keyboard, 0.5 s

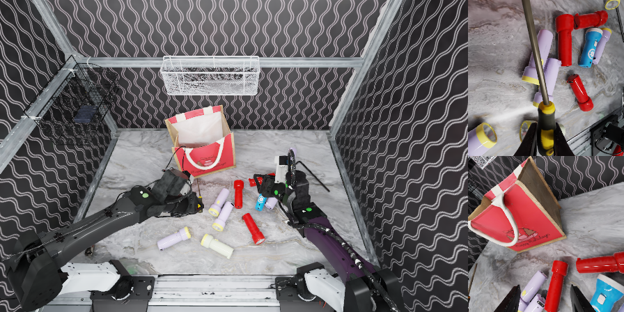R 102 700 451, -50 38 77, 81 51 28, 51. L -123 746 359, 51 81 30, 85 -52 -6, 17. Camera 893, 0 79 62, 100 0 0

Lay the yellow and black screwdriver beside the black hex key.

R> a82 r31 s12 k6 q15 j12 x12 L> d29 r24 w33 i14 e12 l16 x17
